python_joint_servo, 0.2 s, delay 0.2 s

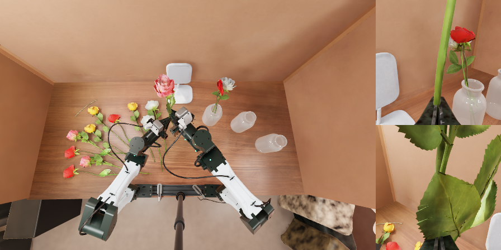R joints 39 79 69 9 -4 1, 351 42 419, 73 68 1, 68 -73 -3, 3. L joints -20 75 32 48 24 -5, 353 44 305, 72 -69 7, -69 -72 3, 4. Camera 149 -7 998, 24 -4 -97, 1 -100 4
right.servo_j([0.686, 1.383, 1.202, 0.156, -0.078, 0.019])
right.gripper.move(0.003)
left.servo_j([-0.347, 1.317, 0.567, 0.841, 0.419, -0.090])
left.gripper.move(0.004)

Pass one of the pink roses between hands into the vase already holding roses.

right.servo_j([0.677, 1.386, 1.206, 0.155, -0.079, 0.020])
right.gripper.move(0.000)
left.servo_j([-0.330, 1.279, 0.543, 0.825, 0.434, -0.093])
left.gripper.move(0.034)
